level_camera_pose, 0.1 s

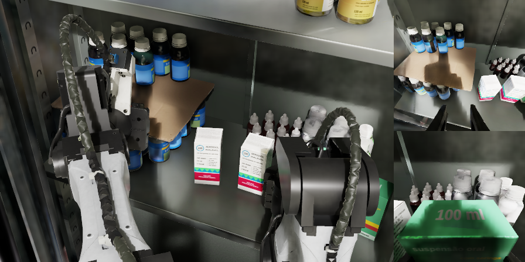R 198 640 691, 31 11 95, 95 -2 -31, 76. L -106 473 654, 19 37 91, 98 0 -21, 30. Camera 709, 0 62 79, 100 0 0
R550660423531511595595498469076 L473618413519537591598500479030

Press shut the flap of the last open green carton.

R553661421537510592593499463069 L473618413519537591598500479029
